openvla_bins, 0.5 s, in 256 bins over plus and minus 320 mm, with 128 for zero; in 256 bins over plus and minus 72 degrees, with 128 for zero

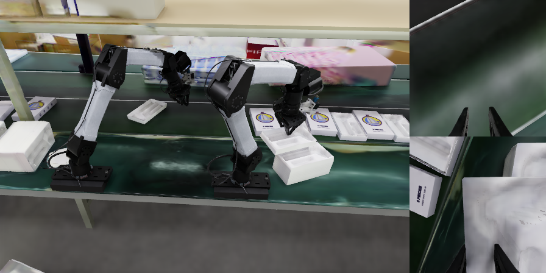R 295 -26 1015, 8 66 75, 39 67 -63, 33. L -93 -152 1277, 27 64 72, 83 22 -51, 26. Camera 710, 0 -81 -59

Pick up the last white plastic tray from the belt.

134 133 125 125 133 127 78 78 105 141 114 128 117 71
